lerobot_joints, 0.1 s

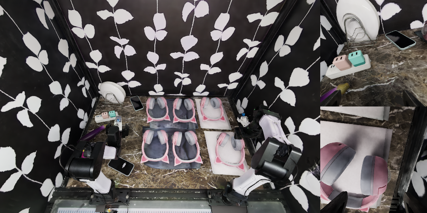R joints -26 97 78 -66 -1 -31, 297 -446 132, 11 -2 -99, 8 -100 3, 80. L joints -2 93 22 51 -13 11, 392 321 97, 92 17 -35, 9 -97 -24, 91. Camera -109 58 897, 64 -1 -77, 0 -100 2
{"right_j1.pos": -25.8, "right_j2.pos": 97.0, "right_j3.pos": 78.3, "right_j4.pos": -65.5, "right_j5.pos": -1.3, "right_j6.pos": -30.8, "right_grip.pos": 87, "left_j1.pos": -2.4, "left_j2.pos": 93.3, "left_j3.pos": 21.9, "left_j4.pos": 51.2, "left_j5.pos": -12.8, "left_j6.pos": 10.5, "left_grip.pos": 100}

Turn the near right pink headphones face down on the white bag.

{"right_j1.pos": -23.8, "right_j2.pos": 101.8, "right_j3.pos": 83.2, "right_j4.pos": -71.2, "right_j5.pos": 3.2, "right_j6.pos": -27.5, "right_grip.pos": 87, "left_j1.pos": -2.4, "left_j2.pos": 93.3, "left_j3.pos": 21.9, "left_j4.pos": 51.2, "left_j5.pos": -12.8, "left_j6.pos": 10.5, "left_grip.pos": 100}
